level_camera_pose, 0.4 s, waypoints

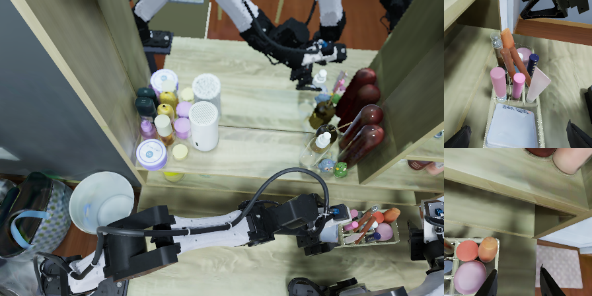R 492 776 138, 19 65 74, 95 -31 3, 40. L 277 797 137, 87 50 3, 7 -7 -99, 91. Camera 896, 1 92 40, 100 -1 0
R623694285519565574595469503040 L569699284587550503507493401091

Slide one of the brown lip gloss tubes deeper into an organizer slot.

R623694285519564574595469503040 L569698284587549503506494400092
